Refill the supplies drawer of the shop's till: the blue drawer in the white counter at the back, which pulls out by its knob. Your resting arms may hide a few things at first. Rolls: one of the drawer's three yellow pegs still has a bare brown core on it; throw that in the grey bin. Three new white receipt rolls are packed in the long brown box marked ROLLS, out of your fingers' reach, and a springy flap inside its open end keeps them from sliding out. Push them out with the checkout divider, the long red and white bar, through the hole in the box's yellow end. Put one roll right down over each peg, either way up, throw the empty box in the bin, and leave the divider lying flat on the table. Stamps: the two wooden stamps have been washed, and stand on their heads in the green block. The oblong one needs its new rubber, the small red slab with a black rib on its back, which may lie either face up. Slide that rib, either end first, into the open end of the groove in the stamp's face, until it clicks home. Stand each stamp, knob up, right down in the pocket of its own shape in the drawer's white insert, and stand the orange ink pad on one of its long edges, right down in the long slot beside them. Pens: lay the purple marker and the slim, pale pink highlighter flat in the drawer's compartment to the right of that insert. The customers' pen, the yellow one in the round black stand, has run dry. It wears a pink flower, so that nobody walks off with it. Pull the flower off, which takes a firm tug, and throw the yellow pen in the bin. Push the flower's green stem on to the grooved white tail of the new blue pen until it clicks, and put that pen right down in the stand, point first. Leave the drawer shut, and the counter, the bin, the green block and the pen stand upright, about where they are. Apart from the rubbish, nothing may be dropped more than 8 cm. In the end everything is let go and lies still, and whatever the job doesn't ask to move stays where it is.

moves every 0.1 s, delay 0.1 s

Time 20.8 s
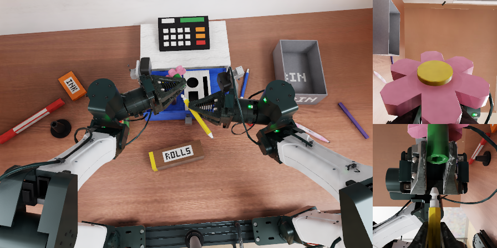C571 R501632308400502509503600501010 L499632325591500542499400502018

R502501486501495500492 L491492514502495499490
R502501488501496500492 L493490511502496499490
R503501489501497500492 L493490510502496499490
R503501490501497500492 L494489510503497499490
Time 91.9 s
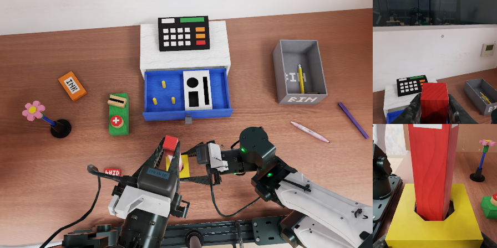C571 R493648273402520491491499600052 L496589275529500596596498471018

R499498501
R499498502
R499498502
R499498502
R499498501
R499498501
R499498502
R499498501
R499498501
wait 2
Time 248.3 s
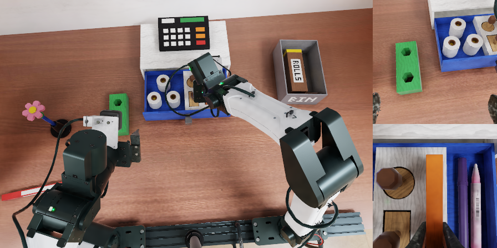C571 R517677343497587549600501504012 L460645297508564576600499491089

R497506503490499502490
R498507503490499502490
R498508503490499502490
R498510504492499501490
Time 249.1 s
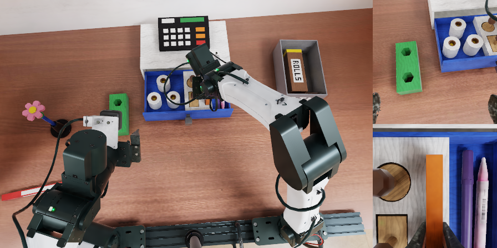C571 R516682344498593537600500504012 L460645297508564576600499491089

R499502503
R499500503
R499500503
R499500503
R499500503
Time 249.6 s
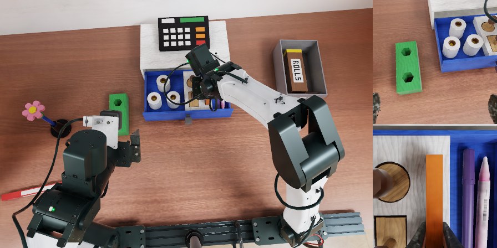C571 R516682344499593536600500504012 L460645297508564576600499491089

R499500503
hold
hold
hold
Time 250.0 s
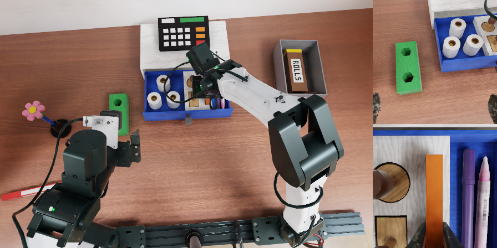C571 R516682345498594535600501504012 L460645297508564576600499491089

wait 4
R500501500500499501514
hold
R500500500500500500508
R498496499
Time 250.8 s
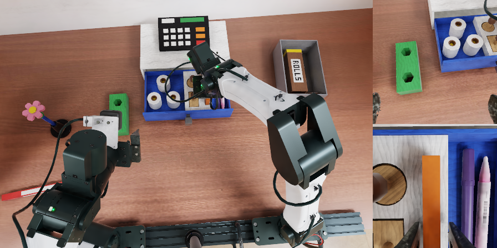C571 R517684345498594534600501503024 L460645297508564576600499491089

R497485499503499501500
R497476499504498502500
R498461500507498503500
R498447500510498505500
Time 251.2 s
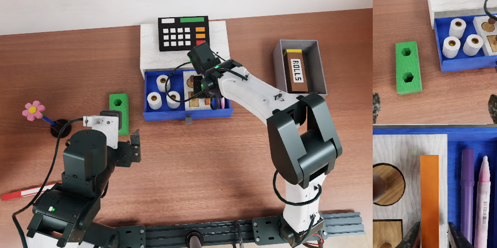C571 R517683345498594534600501503023 L460645297508564577600499491089

R497428500510498505491
R498420498509498504491
R495418496509497503483
R493415494511497503487
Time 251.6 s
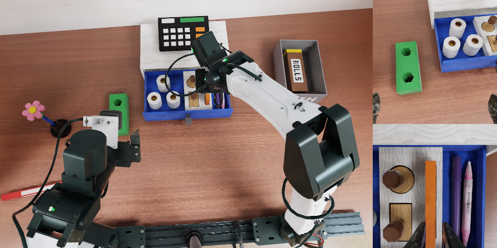C571 R518666344496592538600503505002 L460645297508564577600499491089

R495433479514495502500
R496453467518494501500
R498487447520491499500
R502515436520491497500
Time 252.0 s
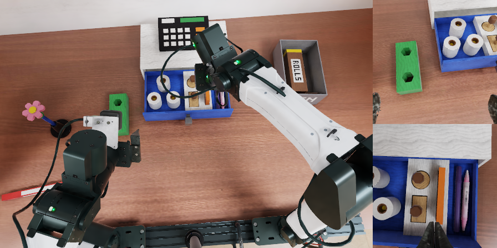C571 R514651335488584553599507512000 L460645297508564576600499491089

R503538437517491496500
R504547446514493496500
R505555465510496497500
R506561478506498497500
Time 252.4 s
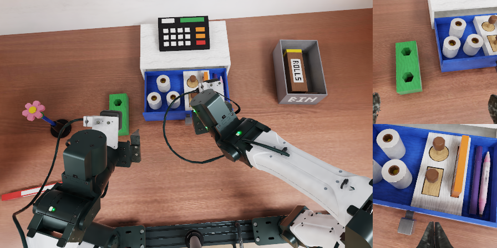C571 R511667317479574564597505525000 L460645297508564576600499491089

R507553496504499497500
R508551505501500495500
R506531516500499496500
R505515524500499497500
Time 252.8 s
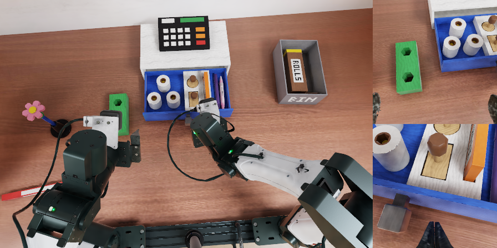C571 R511682318478572566596504527000 L460645297508564576600499491089

R501502536
R492492548503498500500
R489488556504498501500
R491487561505499501500
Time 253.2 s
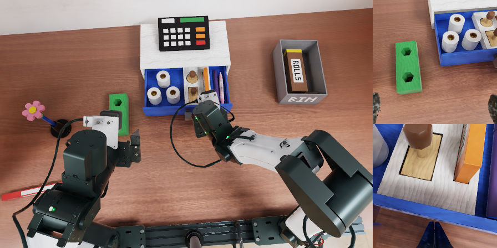C571 R513687330482574564597501526000 L460645297508564576600499491089

R491486562505499501500
R491486561504499501500
R492486556504499502500
R492486552505499502500
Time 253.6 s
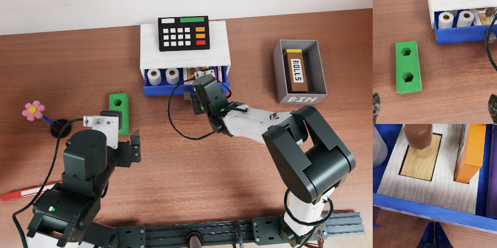C571 R512687348483574565597500525000 L460645297508564576600499491089

R493485543504499502500
R494485536504500502500
R494485527504500502500
R495486523504500502500
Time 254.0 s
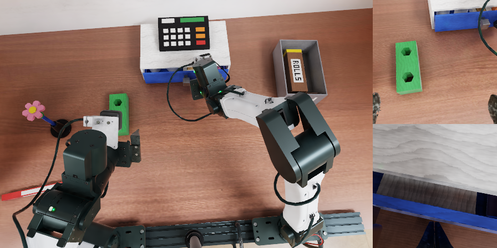C571 R511687358484574565597500524000 L460645297508564576600499491089

R495485517504499502500
R495486513504499502500
R495486511504499502500
R495486510504500502500
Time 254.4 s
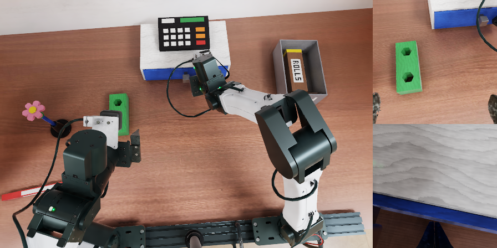C571 R511687360484574566597500525000 L460645297508564576600499491089

R495486510504500502500
R495486510504500502500
R496486510504500502500
R497487508504500502500
R498490506503500501500
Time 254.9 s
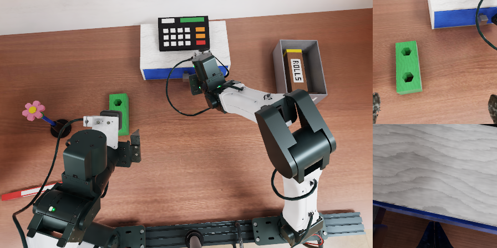C571 R510686361482573566597501525000 L460645297508564576600499491089

R500493504
R500493504
R498490498
R497488492
R502480478502500501514
R508473465502500501509
R523464451502501501540
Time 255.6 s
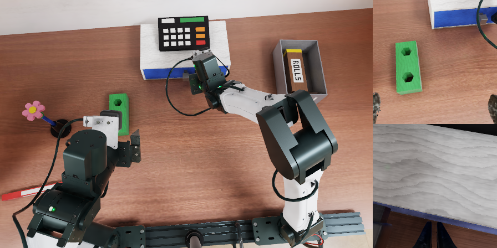C571 R511683360481571568597501526008 L460645297508564576600499491089

R532464443501502500539
R540468438500502499540
R543471436500502499540
R544473434500501499532
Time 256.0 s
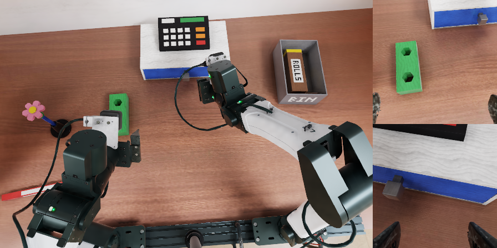C571 R520665343479566572597503526077 L460645297508564576600499491089

R545475435500501498514
R544476436
R542477437500500498500
R542480438
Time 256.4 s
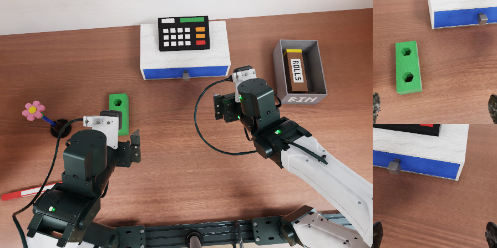C571 R533650324480564575597502524090 L460645297508564576600499491089

R542482438499499499500
R534492448
R525501459497499498500
R512515474494499497500
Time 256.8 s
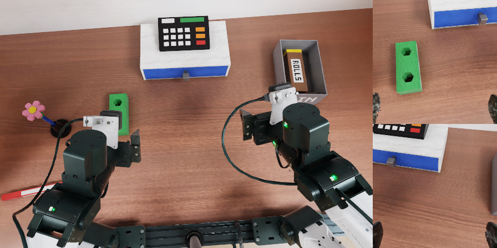C571 R546638308481559578597502523090 L460645297508564576600499491089

R505521484494499498500
R503523490494499498500
R503523490494499498500
R503524491493499498500
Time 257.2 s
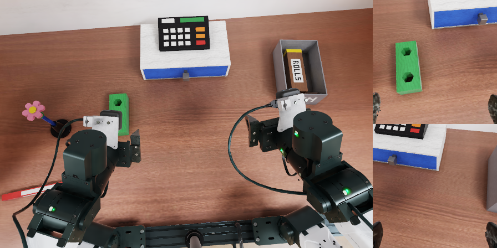C571 R547637307480559578597501523090 L460645297508564576600499491089

R502525491493499498500
R502520492494499498500
R501513495497500499500
R500505497
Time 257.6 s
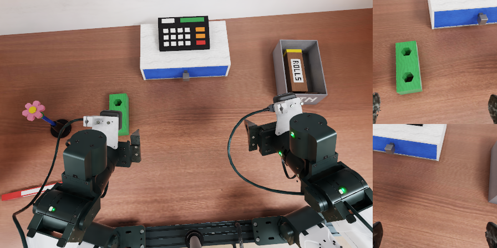C571 R547643305481564574597501524090 L460645297508564576600499491089

R500502499
hold
hold
hold
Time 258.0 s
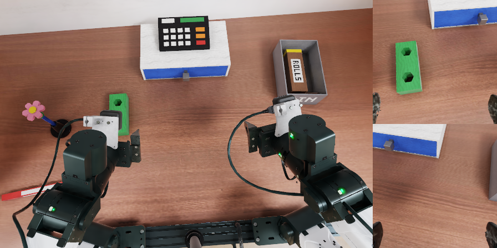C571 R547644304481564574597501524090 L460645297508564576600499491089

hold
hold
hold
hold
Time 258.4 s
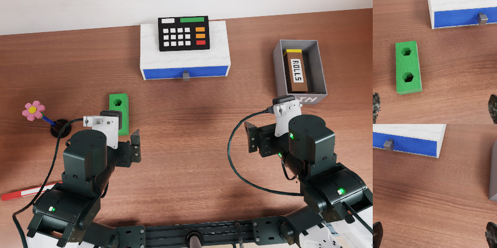C571 R547644304481564574597501524090 L460645297508564576600499491089

hold
hold
hold
hold
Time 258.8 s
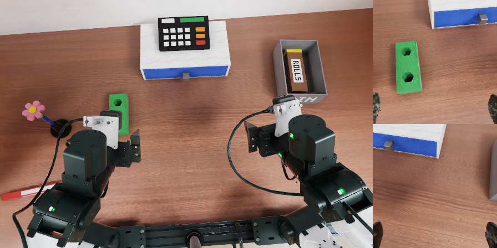C571 R547643304481564574597501524090 L460645297508564576600499491089

hold
hold
hold
hold
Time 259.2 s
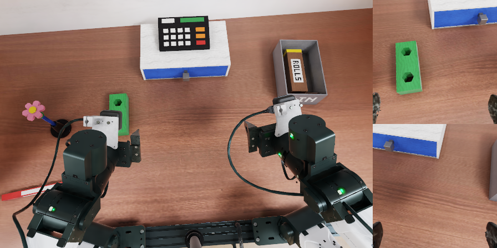C571 R547643304481564574597501524090 L460645297508564576600499491089

done
